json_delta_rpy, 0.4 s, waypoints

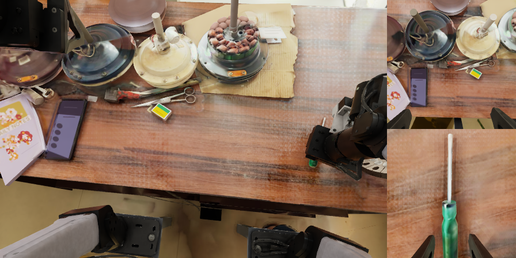R 219 -256 20, 16 -5 -99, -31 -95 0, 41. L 273 247 308, 47 1 -88, 2 -100 0, 92. Camera 59 4 546, 35 8 -93, 10 -99 -4

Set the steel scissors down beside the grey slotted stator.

{"right": {"position": {"x": 5.2, "y": 10.1, "z": 55.0}, "rotation": {"roll": -0.1, "pitch": -0.4, "yaw": 4.6}, "grip": 0.46}, "left": {"position": {"x": 0.0, "y": 0.0, "z": 0.1}}}
